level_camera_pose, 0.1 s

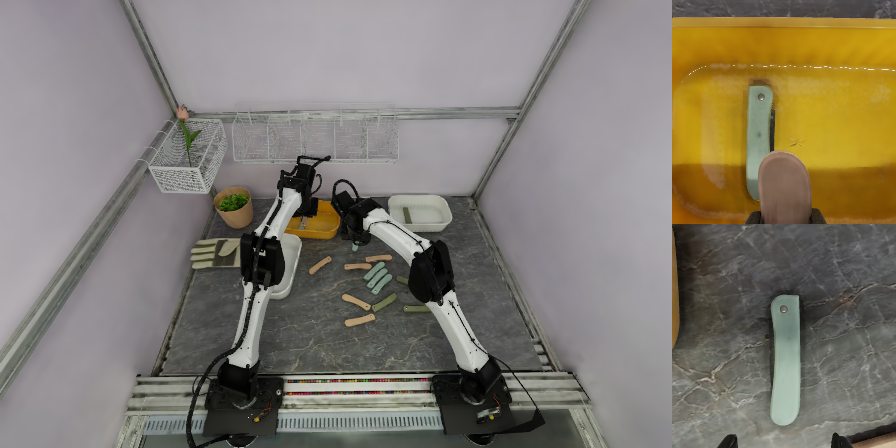R 78 789 600, 8 91 41, 99 -1 -17, 45. L -109 767 691, 1 91 42, 100 3 -8, 23. Camera 875, 0 77 64, 100 -1 0
R520697400508591541599499483045 L473692423501591542600503492023

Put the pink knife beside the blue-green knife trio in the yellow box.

R520703403508590542599499484046 L477696421503592538600501491000
